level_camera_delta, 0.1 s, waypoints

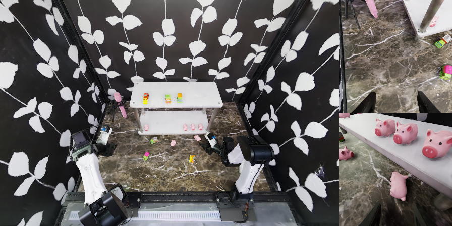R 241 883 455, -68 37 64, 69 2 72, 46. L -319 728 355, 16 77 62, 97 0 -24, 57. Camera 906, 1 78 63, 100 -1 0

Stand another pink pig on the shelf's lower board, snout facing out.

R483503528501503500499 L500500500500500501501
